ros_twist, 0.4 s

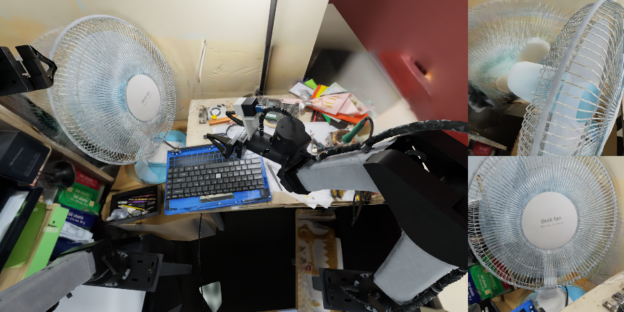R 344 64 187, 41 91 4, 91 -41 -12, 92. L 313 414 368, 82 26 -51, 30 -95 -1, 93. Camera 22 -11 588, 50 7 -86, 8 -100 -4

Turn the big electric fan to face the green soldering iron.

right_twist: {linear: {x: 0.000, y: 0.000, z: 0.000}, angular: {x: 0.00, y: 0.00, z: 0.00}}
right_gripper: {position: 0.093}
left_twist: {linear: {x: 0.001, y: 0.001, z: -0.002}, angular: {x: 0.01, y: 0.00, z: -0.01}}
left_gripper: {position: 0.093}
